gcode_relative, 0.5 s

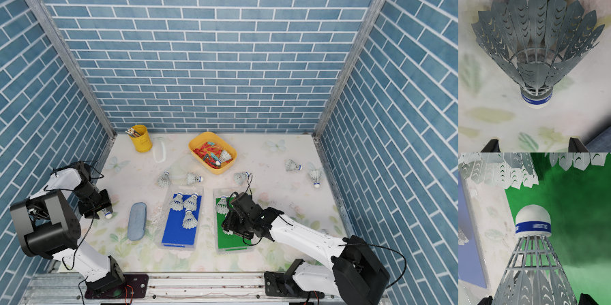R 182 -84 73, 22 46 -86, -16 -85 -50, 61. L 242 419 63, -10 -6 -99, 56 -83 0, 48. Camera -121 -67 881, 64 -1 -77, 0 -100 1

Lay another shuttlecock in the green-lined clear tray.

T1 G91 G1 X6.8 Y8.2 Z-19.4 A0.1 B-0.4 C0.1 S59.5
T2 G91 G1 X1.0 Y0.6 Z-23.3 A-0.2 B0.0 C0.3 S36.0
